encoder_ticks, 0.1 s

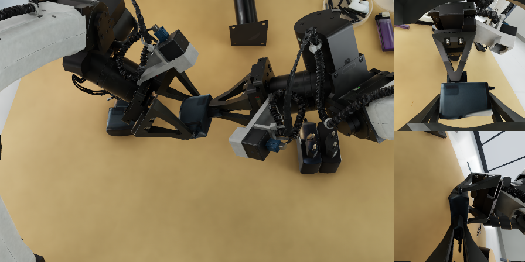R joints 34 103 50 18 -51 -92, 278 33 117, -1 93 -36, 44 33 84, 14. L joints -16 114 75 -65 64 77, 269 78 113, -34 -84 -43, -90 15 42, 77. Camera -4 0 701, 38 10 -92, 3 -99 -10
2432,3220,2615,2253,1464,997,14,1868,3347,2902,1314,2774,2927,77

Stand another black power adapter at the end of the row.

2431,3220,2612,2264,1461,1001,0,1869,3347,2902,1314,2774,2927,94
